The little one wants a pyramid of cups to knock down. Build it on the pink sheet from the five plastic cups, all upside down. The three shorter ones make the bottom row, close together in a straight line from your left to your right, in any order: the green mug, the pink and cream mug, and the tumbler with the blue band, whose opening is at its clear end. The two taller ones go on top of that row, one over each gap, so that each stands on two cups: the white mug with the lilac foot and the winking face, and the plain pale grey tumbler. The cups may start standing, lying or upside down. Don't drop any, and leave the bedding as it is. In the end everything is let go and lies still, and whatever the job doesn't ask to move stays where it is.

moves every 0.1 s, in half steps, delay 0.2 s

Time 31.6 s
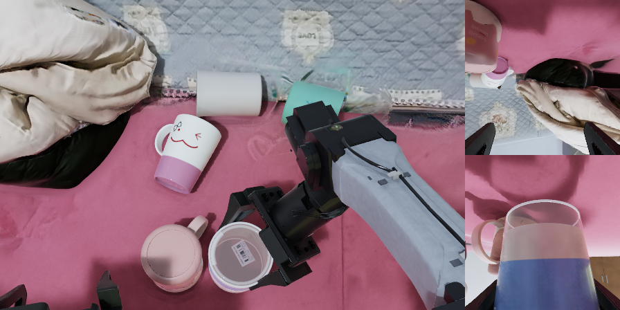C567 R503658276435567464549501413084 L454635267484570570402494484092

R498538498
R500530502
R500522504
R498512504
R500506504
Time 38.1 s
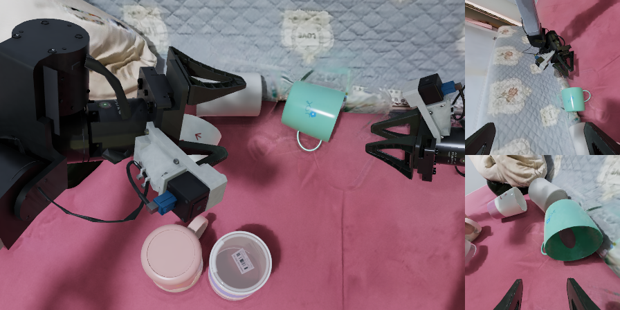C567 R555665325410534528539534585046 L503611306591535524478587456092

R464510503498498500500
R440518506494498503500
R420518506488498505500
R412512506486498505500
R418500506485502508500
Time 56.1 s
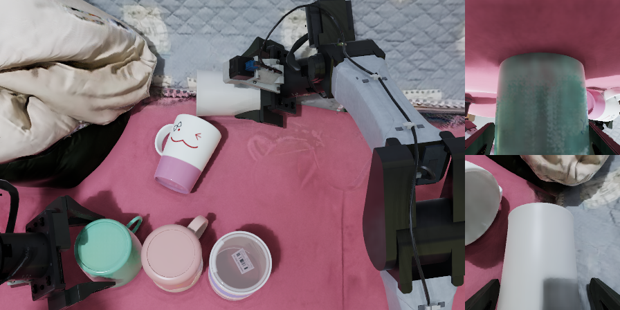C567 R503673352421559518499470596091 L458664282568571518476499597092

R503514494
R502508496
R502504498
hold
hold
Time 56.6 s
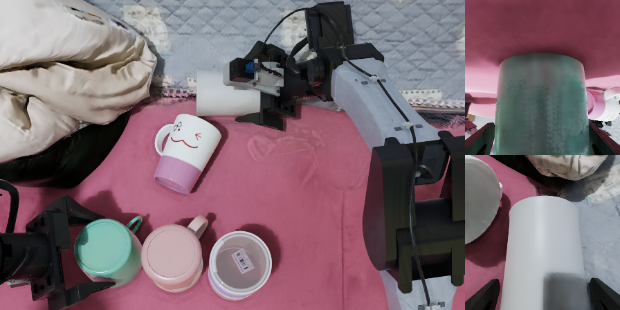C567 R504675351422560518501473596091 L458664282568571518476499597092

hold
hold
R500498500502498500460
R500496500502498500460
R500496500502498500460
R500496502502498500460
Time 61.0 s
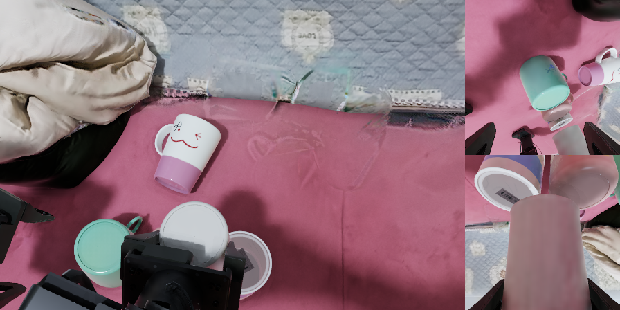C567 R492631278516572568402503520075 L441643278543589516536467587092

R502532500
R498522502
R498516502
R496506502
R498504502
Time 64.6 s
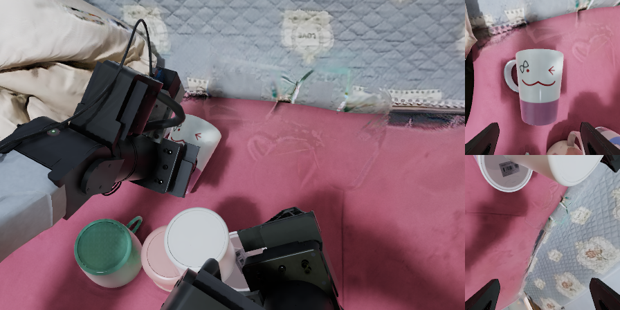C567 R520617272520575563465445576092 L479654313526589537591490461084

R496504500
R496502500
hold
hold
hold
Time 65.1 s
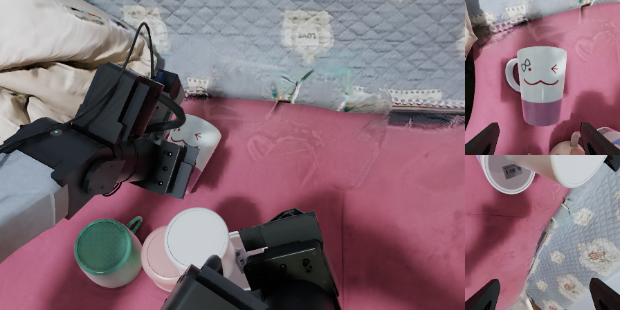C567 R520618272519576562466446577092 L478655313525590537591491460084

hold
hold
hold
hold
hold
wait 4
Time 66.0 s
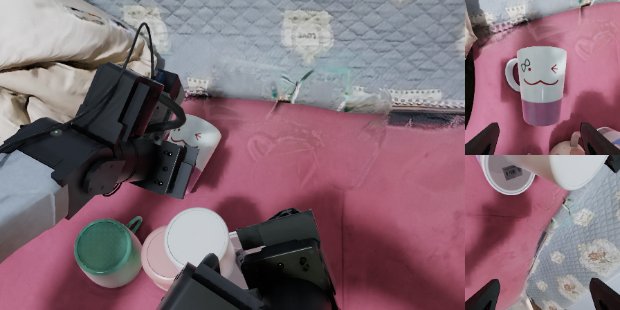C567 R519618272519576561466446577092 L478655313525590536591491460084

hold
L502518500
L506536497498500500500
L506558495
L506570497
L504562500
L504552500
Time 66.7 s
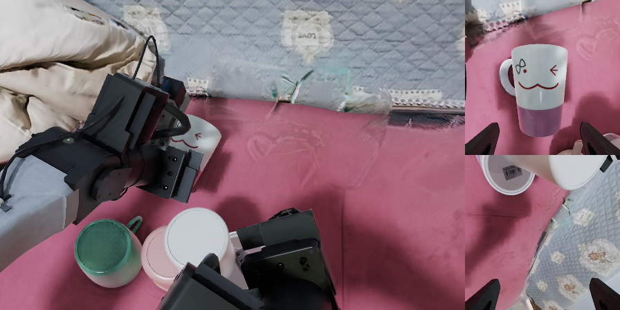C567 R519618272519576561466446577092 L480661314526589537591491459084

L504540502
L502538502
L500532502500498500500
L500524504
L500514502
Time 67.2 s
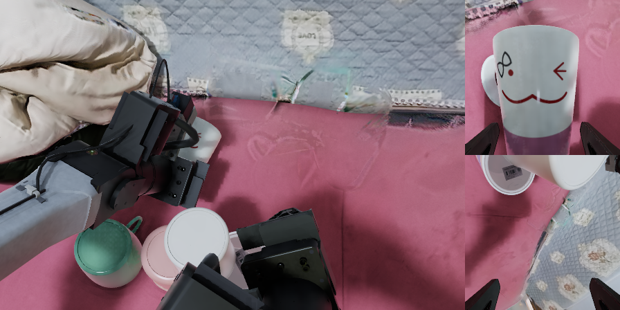C567 R519618272519576561466446577092 L481671314526590536591491459084

L500506502
hold
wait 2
L498504500
hold
hold
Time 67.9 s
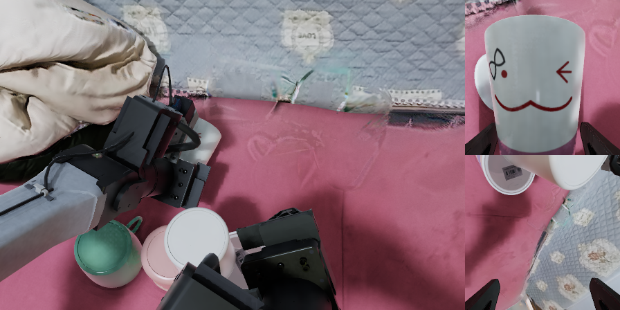C567 R519618272519576561466446577092 L481673315526590536591491459084

hold
L498500500500500500460
L500500500500500500460
L500500500500500500460
L500500500500500500460
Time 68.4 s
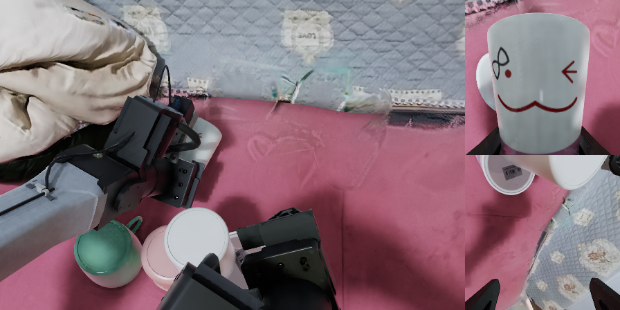C567 R520618272519576562466446577092 L481674315525590537591491460067

L500500500500500500460
R528496497502502502500 L494468503502496496490
R554492497502504502500 L488438503501492492490
R601484488502506502500 L479398488490474477490
R631484481 L480362482482456460490
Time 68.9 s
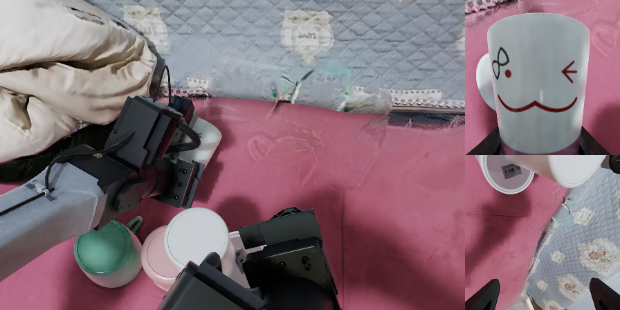C567 R521618272520576562468446577092 L481673314524590535591491460067

R626490478497496494500 L483340486478438442490
R608496478493488493500 L490338481473428432490
R565510486489480489500 L493352467463426431490
R533518491485474487500 L496360458455424430490
R505522493485474491500 L500362458451422428490
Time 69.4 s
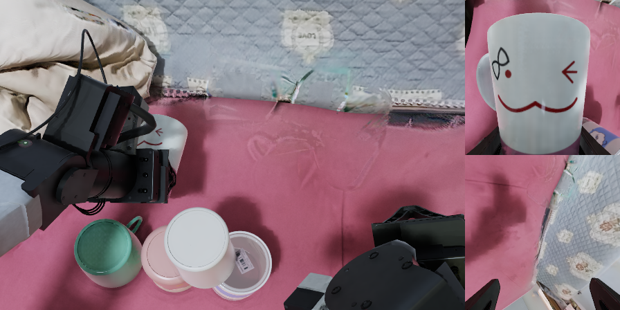C567 R547611270524573564477440577092 L473655305532591526595469495067

R493522495487480493500 L502362456449422429490
R489522495490484497500 L503366451445422429490
R492520497492490499500 L503368445443424431490
R492520497494492499500 L506380441439426432490
R494518497494494499500 L508390439435426432490
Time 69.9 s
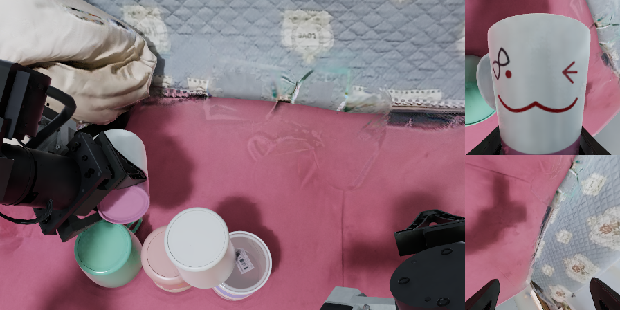C567 R550610269521574564469443576092 L468636293552584514566450556067

R496514498496496500500 L513424447434434436490
R496508498 L516456452434440438490
R498506498 L522498462432448442490
L526520473432450444490
L527508487449462453490
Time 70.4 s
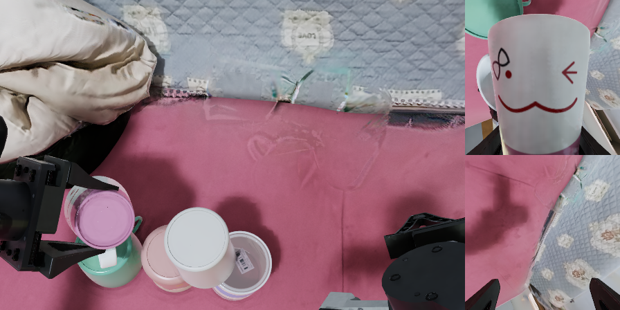C567 R550613269520576562466446577092 L468626283572568510516469594067

L525492490460472460490
L519476492477484470490
L513474491486490479490
L507474491494496484490
L505474493499498486490
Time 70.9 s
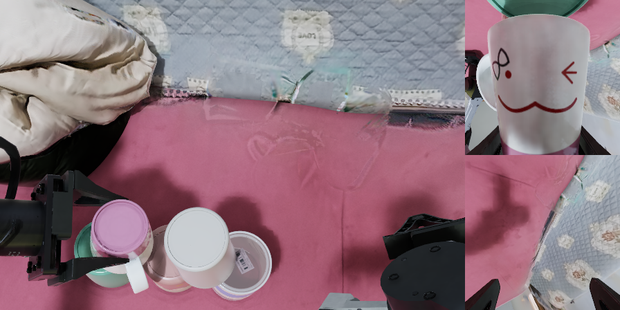C567 R549613269520576561466446577092 L471632281582556510492495599067

L505476493501500488490
L505476493501500488490
L504480496501500492490
L502486498501500494490
L500492498
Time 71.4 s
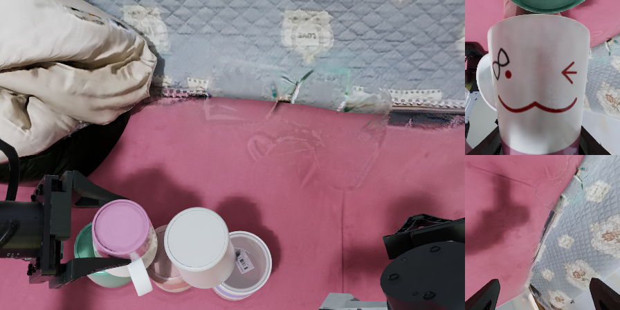C567 R549613269520576561466446577092 L472630281584553510490497599067

L500496498
hold
hold
hold
hold
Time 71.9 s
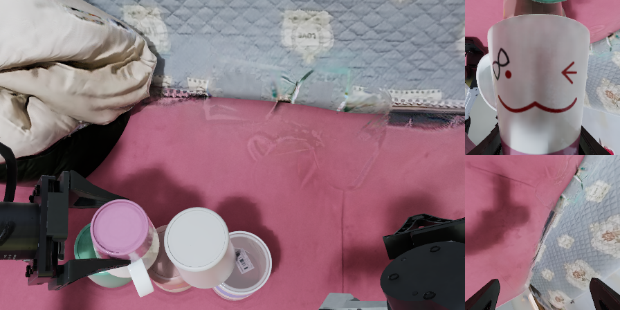C567 R549613269520576561466446577092 L472629280586551510490497599067

L504510500
L508520497
L508532497
L504540498
L504536498
L504528500
L504520500
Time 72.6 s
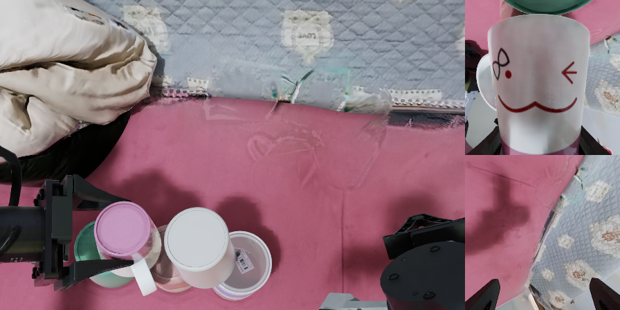C567 R549613269520576561466446577092 L472633281586550512489496599067

L504514500
L504514500
L504512500
L504512500
L504512500
L504510500
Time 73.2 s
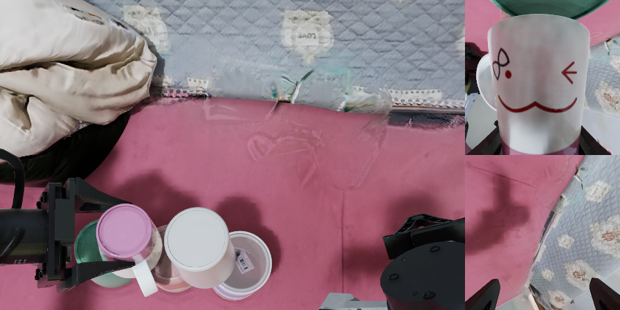C567 R549613269520576561466446577092 L472634281586550512489496599067

L502508500
L500506500
L498504500
hold
hold
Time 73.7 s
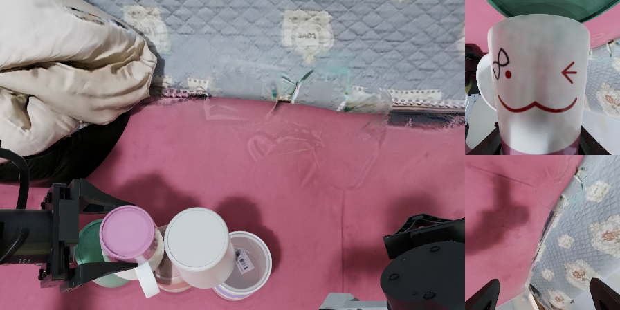C567 R549613269520576561466446577092 L473636280586551511489497599067

hold
L500500500500500500527
L500500500500500500527
L500500500500500500522
hold
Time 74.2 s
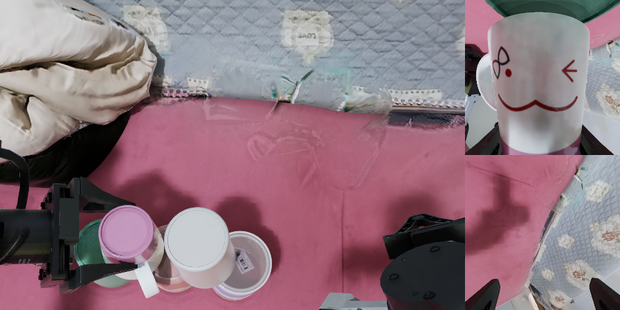C567 R550613269520576561466446577092 L473636281585551511489497599081

hold
hold
L488494503502498500500
L475486506502496500500
L461476508
L453460515510496499500
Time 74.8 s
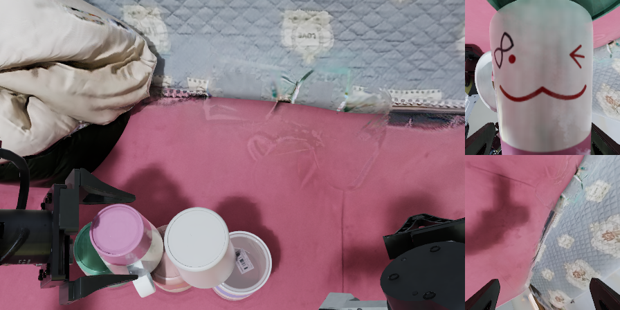C567 R550613269520576561466446577092 L472636280585551510489498599092

L445444515518500498500
L437436510522504498500
L447436515544528516500
L462438520568552536500
L474448525582568554500
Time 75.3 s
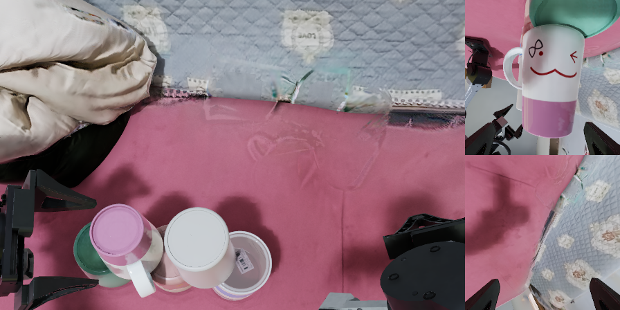C567 R550613269520576561466446577092 L462630278584553509485507599092

L476460524583574566500
L480470522579574571500
L478472522576572575500
L474472527574568575500
L471470533572566577500
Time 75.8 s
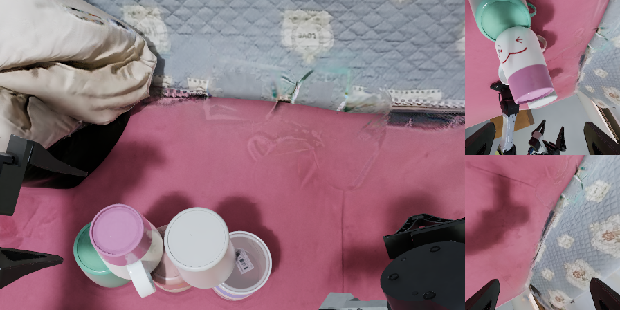C567 R550613269520576561466446577092 L459619283567574507531464588092

L467468537565558574500
L464464544563552570500
L462468542550538556500
L461472536538528545500
L468480527525516530500
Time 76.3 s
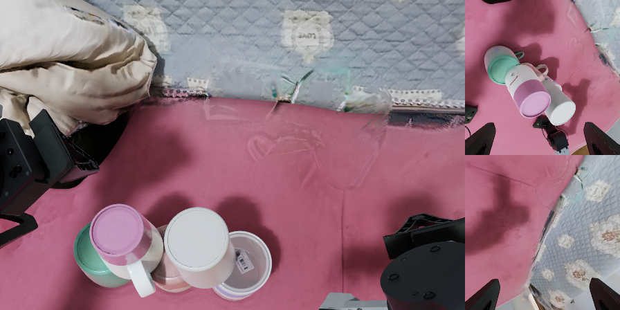C567 R550613269520576561466446577092 L458613287538591520577458547092

L478484518518510520500
L485486513513506513500
L491486511511504509500
L493484511509502505500
L495484511509502505500
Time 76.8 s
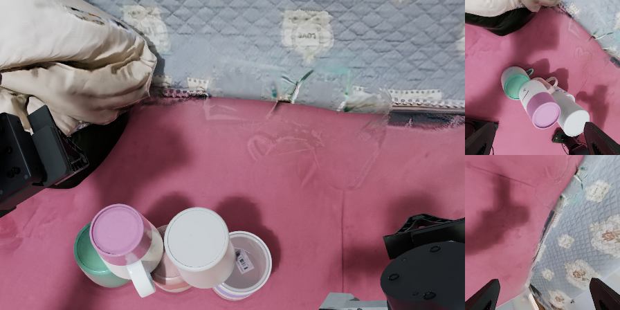C567 R550613269520576561466446577092 L454612290527593526586465536092

L495488509506502503500
L496494504
L498496502
hold
hold
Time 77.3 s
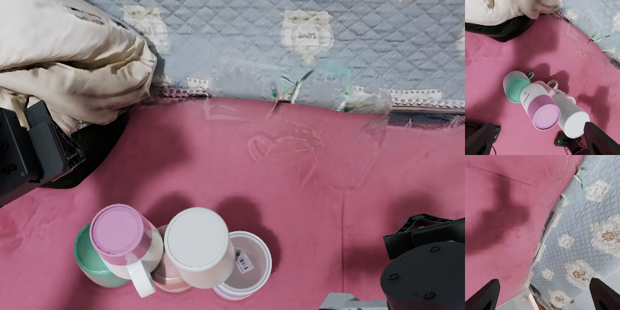C567 R550613269520576561467446577092 L454611291525592529588466534092

hold
hold
hold
hold
hold
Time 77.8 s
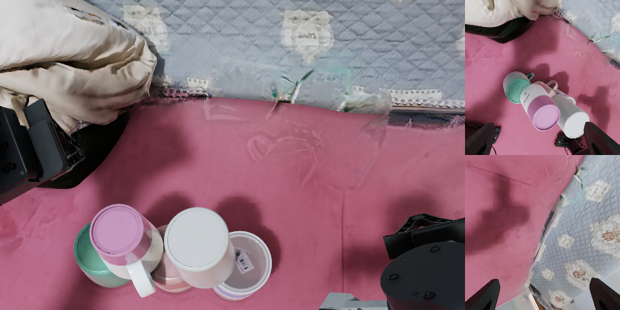C567 R550613269520576561467446577092 L454610291525592529588466534092

hold
hold
hold
hold
hold
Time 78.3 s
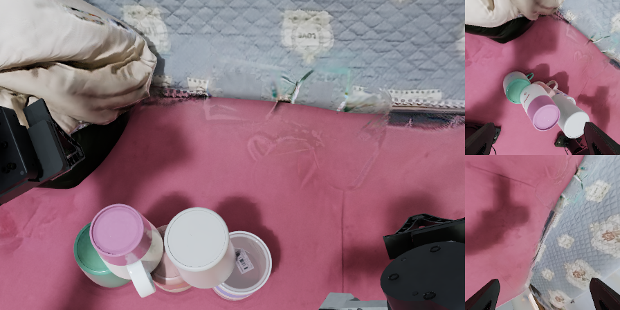C567 R550613269520576561467446577092 L454610291525592529588466534092

hold
hold
hold
hold
hold
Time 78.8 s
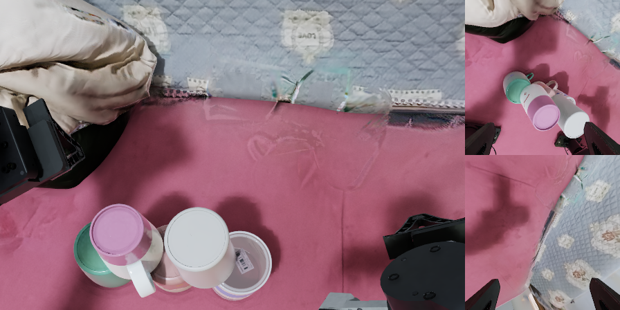C567 R550613269520576561467446577092 L454610291525592529588466534092

done
